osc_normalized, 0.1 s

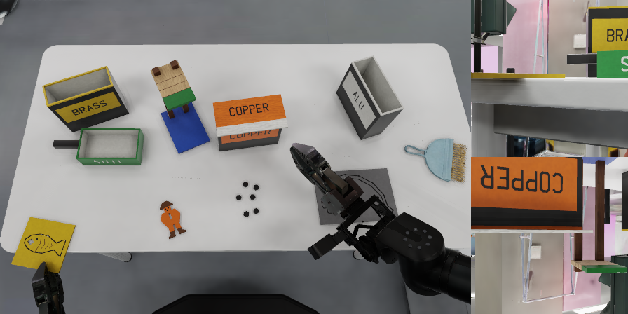R 445 -128 142, 77 64 1, 0 -1 100, 23. L 202 442 1, 94 35 -1, -1 -1 -100, 21. Camera 145 8 848, 37 -1 -93, 0 -100 1

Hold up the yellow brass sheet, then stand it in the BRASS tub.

[0.000, 0.000, 0.000, 0.000, 0.000, 0.000, 0.50, 0.012, 0.008, 0.004, -0.004, -0.010, 0.000, 1.00]
